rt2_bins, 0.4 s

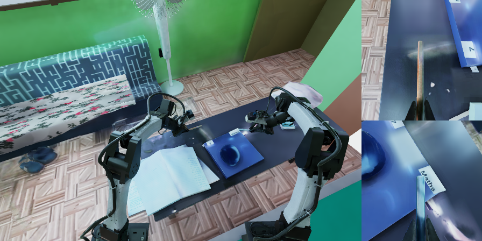R 443 -297 97, 14 55 -82, 99 -11 10, 11. L 474 36 68, 21 -66 -72, -95 -32 2, 8. Camera -40 50 802, 62 2 -79, -1 -100 -3

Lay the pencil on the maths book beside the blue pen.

0 121 160 127 127 127 165 240 128 128 128 128 128 128 249
